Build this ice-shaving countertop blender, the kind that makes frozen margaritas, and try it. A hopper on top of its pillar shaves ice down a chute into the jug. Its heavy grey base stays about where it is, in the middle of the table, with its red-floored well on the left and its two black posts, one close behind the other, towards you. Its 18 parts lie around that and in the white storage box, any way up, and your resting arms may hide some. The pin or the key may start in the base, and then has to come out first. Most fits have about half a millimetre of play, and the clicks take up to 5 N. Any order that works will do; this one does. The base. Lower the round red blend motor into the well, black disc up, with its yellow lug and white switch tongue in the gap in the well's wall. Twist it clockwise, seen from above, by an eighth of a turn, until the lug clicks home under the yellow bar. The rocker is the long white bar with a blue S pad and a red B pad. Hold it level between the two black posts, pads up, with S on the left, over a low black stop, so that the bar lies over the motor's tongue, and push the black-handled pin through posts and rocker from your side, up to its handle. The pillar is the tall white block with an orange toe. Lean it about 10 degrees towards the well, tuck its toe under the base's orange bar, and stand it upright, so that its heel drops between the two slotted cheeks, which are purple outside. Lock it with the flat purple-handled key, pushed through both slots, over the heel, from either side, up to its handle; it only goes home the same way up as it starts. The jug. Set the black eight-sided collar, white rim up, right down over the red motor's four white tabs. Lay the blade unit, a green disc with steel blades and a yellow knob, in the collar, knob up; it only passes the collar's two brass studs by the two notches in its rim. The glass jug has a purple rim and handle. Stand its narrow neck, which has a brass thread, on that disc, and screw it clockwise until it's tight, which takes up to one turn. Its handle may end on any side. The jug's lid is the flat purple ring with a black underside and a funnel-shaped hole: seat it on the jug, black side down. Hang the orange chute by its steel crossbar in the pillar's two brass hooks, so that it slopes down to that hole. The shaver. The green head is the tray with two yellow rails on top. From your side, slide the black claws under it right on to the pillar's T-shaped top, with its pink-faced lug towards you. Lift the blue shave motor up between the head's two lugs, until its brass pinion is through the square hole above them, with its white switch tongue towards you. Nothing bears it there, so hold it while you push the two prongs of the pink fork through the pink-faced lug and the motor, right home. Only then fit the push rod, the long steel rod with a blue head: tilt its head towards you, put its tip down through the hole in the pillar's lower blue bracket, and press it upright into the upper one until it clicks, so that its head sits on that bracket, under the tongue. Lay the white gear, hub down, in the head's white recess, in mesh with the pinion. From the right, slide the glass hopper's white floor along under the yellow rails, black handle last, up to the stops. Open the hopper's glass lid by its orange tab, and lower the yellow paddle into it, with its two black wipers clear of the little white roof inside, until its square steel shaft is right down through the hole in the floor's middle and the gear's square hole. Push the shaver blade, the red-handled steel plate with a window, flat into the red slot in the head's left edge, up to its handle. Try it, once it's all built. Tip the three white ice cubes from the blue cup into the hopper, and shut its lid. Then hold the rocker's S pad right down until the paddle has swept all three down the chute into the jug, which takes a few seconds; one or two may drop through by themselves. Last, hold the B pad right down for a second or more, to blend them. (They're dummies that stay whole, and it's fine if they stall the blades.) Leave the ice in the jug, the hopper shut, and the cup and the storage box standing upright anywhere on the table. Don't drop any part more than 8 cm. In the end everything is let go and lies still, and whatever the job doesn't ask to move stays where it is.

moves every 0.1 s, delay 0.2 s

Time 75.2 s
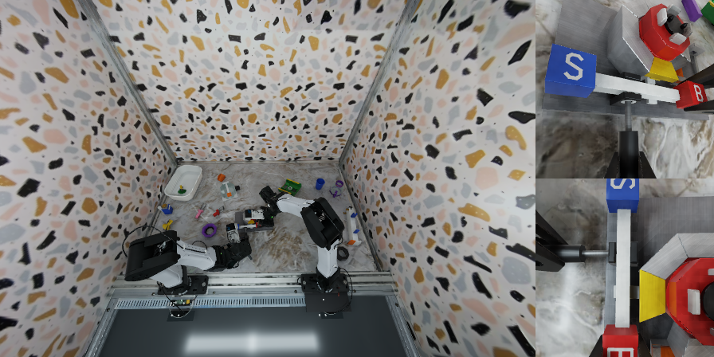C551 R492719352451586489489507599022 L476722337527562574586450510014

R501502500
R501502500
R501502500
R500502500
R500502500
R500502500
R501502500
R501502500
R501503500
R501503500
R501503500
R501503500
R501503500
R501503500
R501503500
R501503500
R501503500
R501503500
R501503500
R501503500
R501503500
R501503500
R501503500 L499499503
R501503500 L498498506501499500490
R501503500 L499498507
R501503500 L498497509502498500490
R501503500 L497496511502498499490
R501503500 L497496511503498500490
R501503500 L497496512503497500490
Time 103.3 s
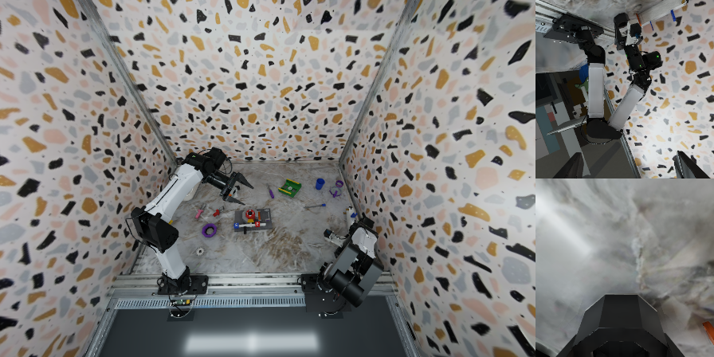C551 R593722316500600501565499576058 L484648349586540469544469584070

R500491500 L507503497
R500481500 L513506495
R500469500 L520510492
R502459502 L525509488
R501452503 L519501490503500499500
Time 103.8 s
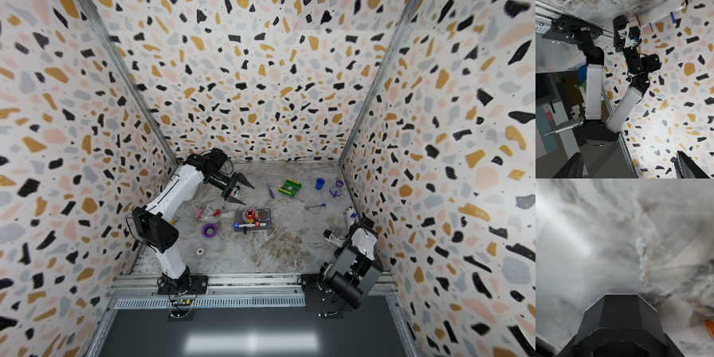C551 R592720316501600501565499576058 L486650349586540469544471585070

R498451501 L510495494504499499500
R496461498 L503494498504498499500
R494476512504504501490 L500496497503498500500
R493488526510506499490 L499497496503499501500
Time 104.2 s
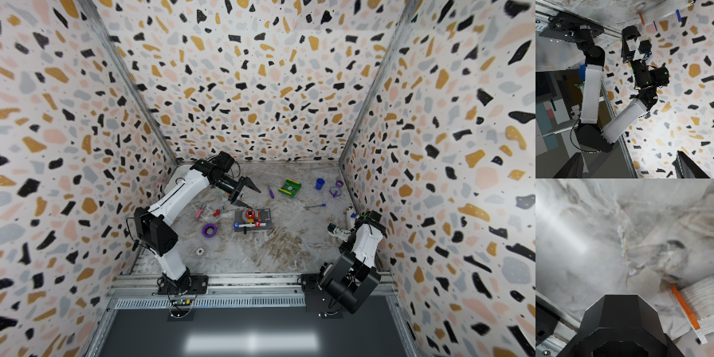C551 R594707318503600504565495576058 L491652347586539468545471585070

R495493530512506498490 L499497495503499501500
R496493540518508499490 L499496495503500501500
R495494546521509500490 L499496495
R494496543520508501490 L499496495
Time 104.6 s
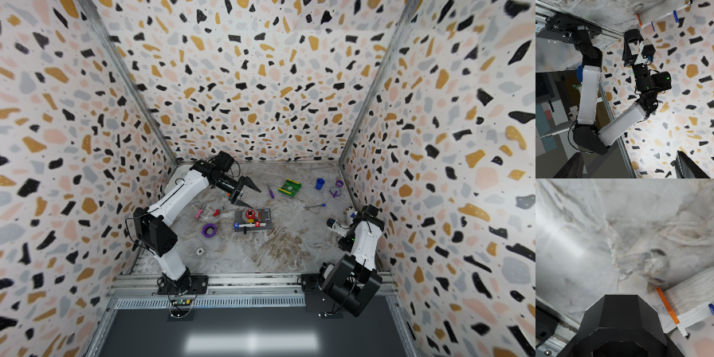C551 R593704323505600509567490573058 L491652347587539469544471585070

R491494546521508502490 L499496494
R489491549523508503490 L499496494
R489489546522507503490 L499496494
R486486547523507505490 L499496494
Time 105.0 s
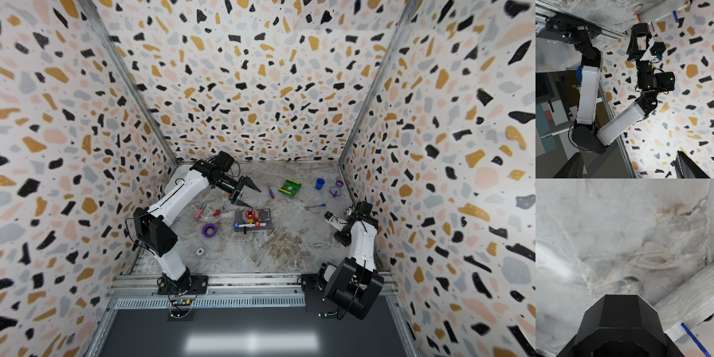C551 R590704333506597523572480566058 L491652347587539469544471585070

R483484549524507507490 L499496494
R483484544522505507490 L499496495
R479482544523504509490 L500497495
R476478545524504511490 L500500497
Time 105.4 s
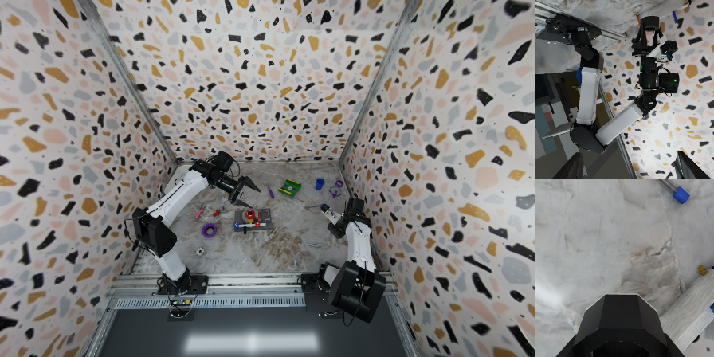C551 R585704343504592538576472558058 L491652347587540470544470585070

R477478541522503510490 L501502498
R474475541523502512490 L500502498
R471473541524502514490 L500502498
R473473536522501513490 L500502498
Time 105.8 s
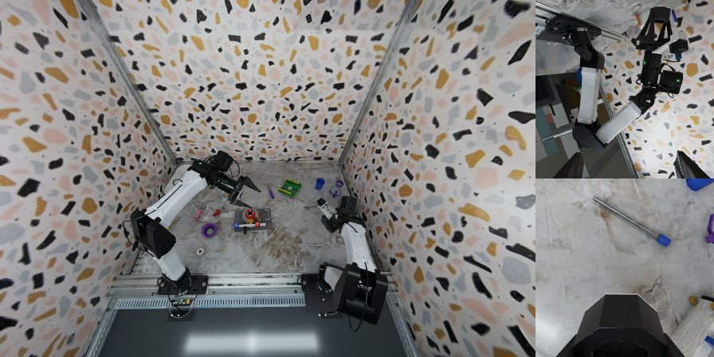C551 R579702352499586552580470551058 L491651347586540470544469584070

R469470535522500515490 L500502498
R466466535522500516490 L500502498
R469468531520499515490 L501501499
R466465529520498516490
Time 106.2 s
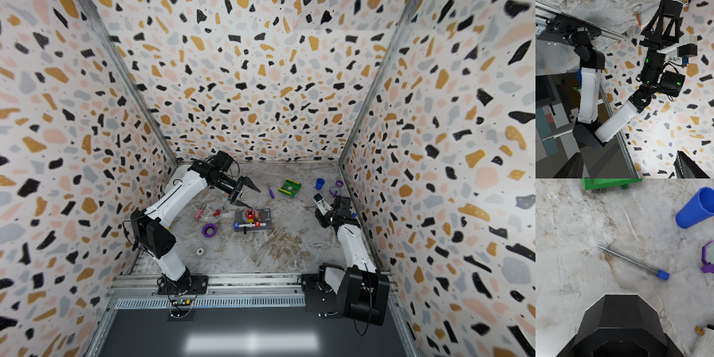C551 R571700359491577563584473546058 L491651346586540470544469584070

R463463527520497518490
R466465524519497516490
R464462521519496518490
R461459519519495520490
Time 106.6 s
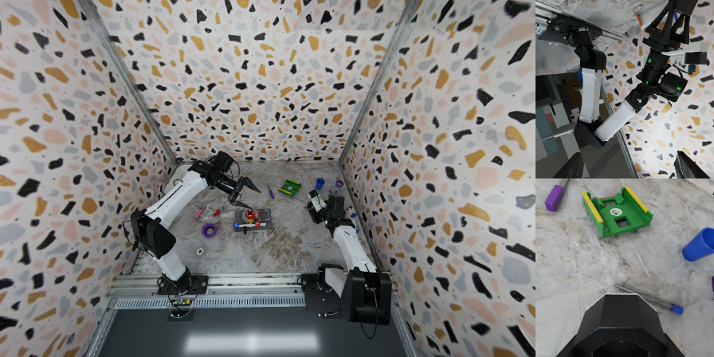C551 R561696365480567571587479544058 L491651346586540470544470584070

R465460516517495518490
R463458514517494519490
R461456511517493520490
R465460509516493518490
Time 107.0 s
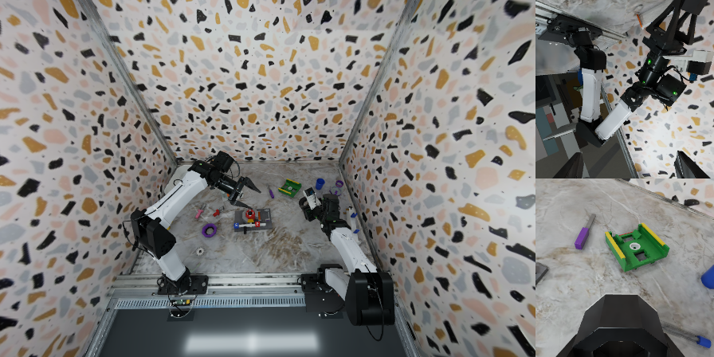C551 R551692368468556576588489545058 L491651346586541470544470584070

R463457505515492520490
R461454503515491521490
R465457502514492519490
R464455498514491520490
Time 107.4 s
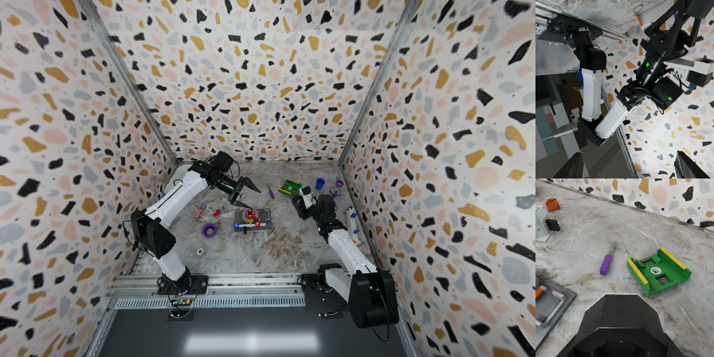C551 R541687368456545577587500549058 L491651346586541470544470584070

R463454495513490521490
R467456495512490518490
R467454491512489520490
R465453487512488521490
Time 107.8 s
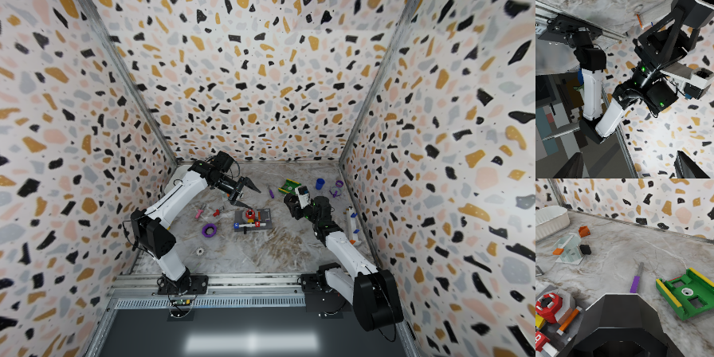C551 R530682366444534575582511556058 L491651346586541470544470584070

R470458487511489519490
R469455484510488519490
R469452481510487521490
R473456482510488518490
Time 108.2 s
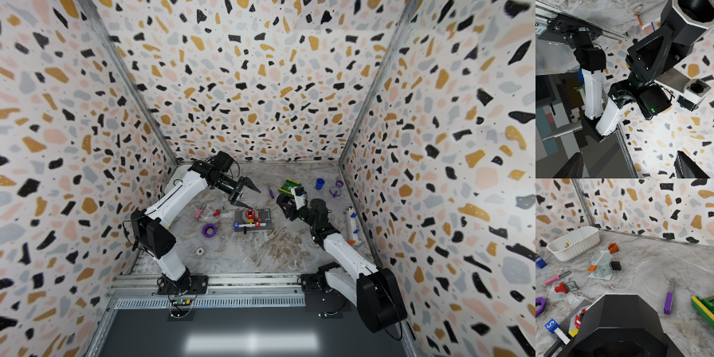C551 R521677363433523570574522564058 L491651346586541470544470584070

R474456478509487519490
R475456475508486520490
R477458477508487518490
R481459477508488517490
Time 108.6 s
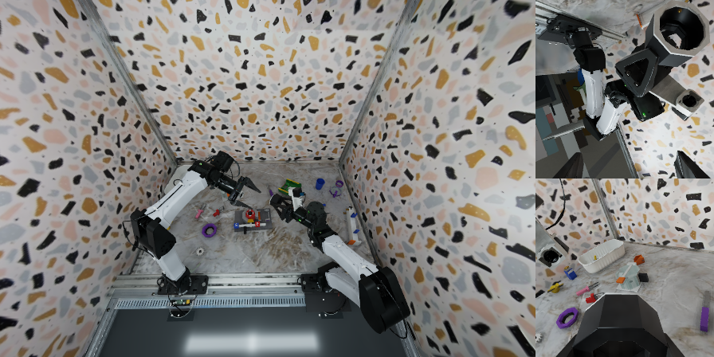C551 R513672357423512563563532571058 L491651346586540470544469584070

R484460478508489516490
R485463477507489514490
R487465479507490513490
R491468484508492511490
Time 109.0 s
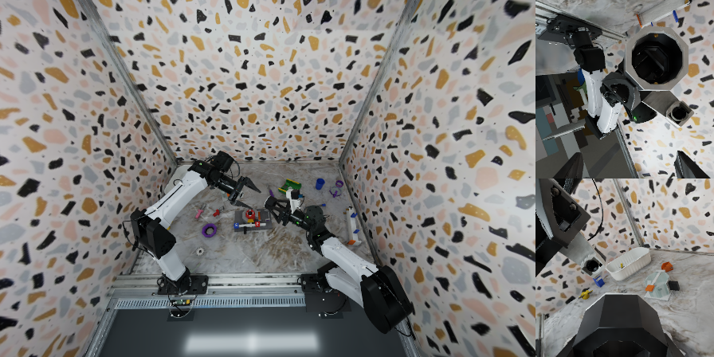C551 R507667351416502554550540576058 L491651346586540470544469584070

R493471486508493510490
R494473487507494509490
R494474487507494508490
R494475487507494508490
